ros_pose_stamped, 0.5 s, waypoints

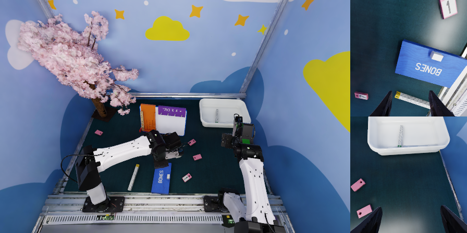R 266 -358 220, 66 -17 -74, -17 -98 7, 79. L 177 14 134, 8 -2 -100, -98 -19 -8, 50. Camera -135 -51 894, 63 -1 -78, 0 -100 1
right_pose: {position: {x: 0.2663, y: -0.3578, z: 0.2201}, orientation: {x: 0.929, y: -0.068, z: 0.357, w: 0.065}}
right_gripper: {position: 0.0791}
left_pose: {position: {x: 0.1766, y: 0.0135, z: 0.1337}, orientation: {x: -0.772, y: 0.635, z: -0.039, w: 0.017}}
left_gripper: {position: 0.0501}

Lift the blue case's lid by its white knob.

right_pose: {position: {x: 0.2647, y: -0.3583, z: 0.2115}, orientation: {x: 0.931, y: -0.096, z: 0.352, w: 0.035}}
right_gripper: {position: 0.0803}
left_pose: {position: {x: 0.1290, y: -0.0264, z: 0.1034}, orientation: {x: -0.674, y: 0.737, z: 0.027, w: 0.035}}
left_gripper: {position: 0.0512}
